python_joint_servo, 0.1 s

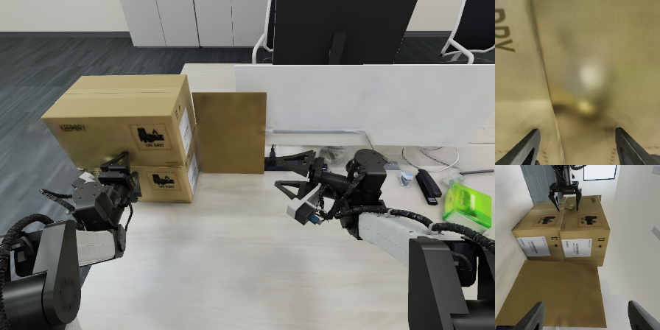R joints 2 104 60 42 -70 -90, 428 -61 242, 31 95 0, 2 0 100, 75. L joints 18 108 48 61 16 -89, 500 343 186, 100 3 2, -2 -2 100, 74. Camera 4 -4 693, 71 3 -71, 3 -100 -1
right.servo_j([0.027, 1.811, 1.052, 0.736, -1.229, -1.575])
right.gripper.move(0.075)
left.servo_j([0.314, 1.880, 0.832, 1.069, 0.279, -1.559])
left.gripper.move(0.074)

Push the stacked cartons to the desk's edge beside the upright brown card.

left.servo_j([0.293, 1.939, 0.910, 1.020, 0.274, -1.557])
left.gripper.move(0.075)
